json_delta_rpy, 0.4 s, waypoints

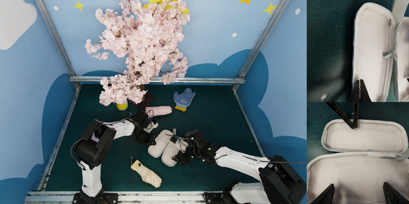R 222 -86 46, 31 52 -80, 85 -53 -1, 79. L 286 35 19, -5 -61 -79, -46 -69 56, 0. Camera -122 67 891, 63 -3 -78, -1 -100 3

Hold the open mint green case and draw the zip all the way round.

{"right": {"position": {"x": -3.1, "y": -11.7, "z": -15.1}, "rotation": {"roll": 0.6, "pitch": -0.9, "yaw": -1.5}, "grip": 0.88}, "left": {"position": {"x": -6.0, "y": 5.0, "z": -7.8}, "rotation": {"roll": 1.5, "pitch": 1.1, "yaw": 0.0}}}
